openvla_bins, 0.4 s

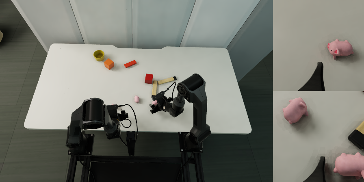R 125 78 1101, -40 -12 91, 81 -51 29, 69. L -134 125 1014, -12 -32 94, 99 -12 8, 79. Camera 1021, 2 -47 -88

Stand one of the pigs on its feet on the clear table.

127 127 128 129 127 127 103 128 128 128 128 128 128 199
